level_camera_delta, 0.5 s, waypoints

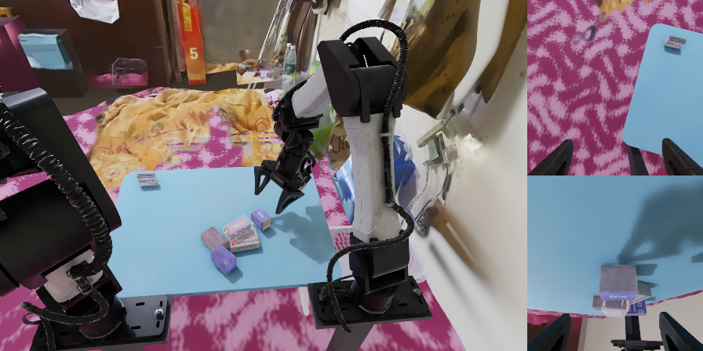R 36 578 553, -39 87 -31, 64 1 -77, 79. L -402 388 421, -18 89 43, 93 1 37, 79. Camera 649, 3 67 74, 100 -4 0

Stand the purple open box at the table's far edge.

R502500496499500499499 L508493492497502498501
